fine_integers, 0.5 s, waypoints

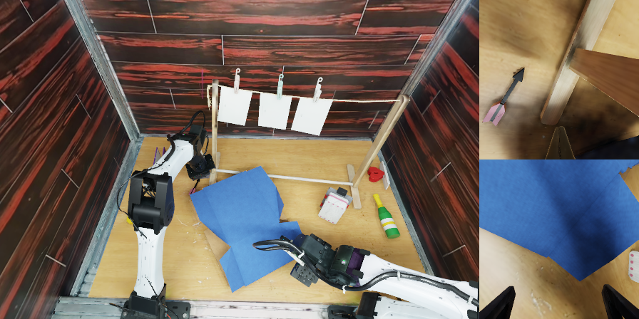R 163 -139 80, 44 13 -89, 79 -52 32, 91. L 469 197 76, 17 -20 -97, 34 -91 24, 0. Camera -101 53 893, 63 2 -78, 3 -100 0
16254,-13942,8046,25523,14777,6958,9071,46885,19668,7609,28594,5356,1920,0

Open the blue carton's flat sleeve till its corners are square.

12021,-10962,6194,22010,23442,4816,9102,46885,19668,7609,28594,5356,1920,51
